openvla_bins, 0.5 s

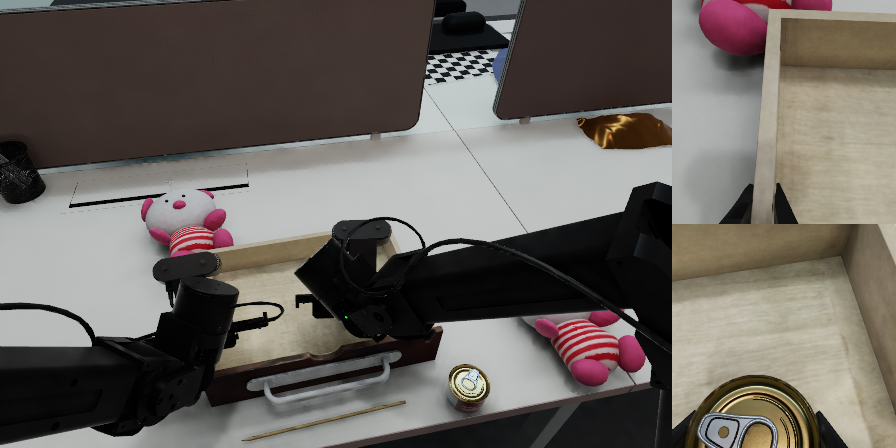R 30 102 690, -2 1 100, 100 -2 2, 53. L -186 134 647, -17 -9 98, 98 -15 16, 9. Camera 598, 0 -73 -69

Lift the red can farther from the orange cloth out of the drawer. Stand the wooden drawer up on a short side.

154 96 110 128 91 94 36 133 115 114 124 119 139 0
